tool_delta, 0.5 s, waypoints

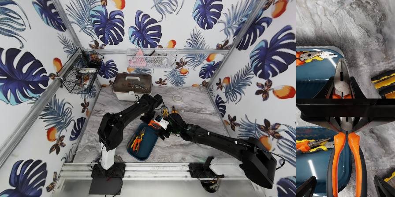R 76 696 292, -63 69 34, 48 1 88, 93. L -8 687 343, -11 99 5, 50 1 87, 23. Camera 802, 0 78 62, 100 0 0

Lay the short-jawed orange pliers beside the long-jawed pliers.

R507502500499502500501 L500500500500500500477
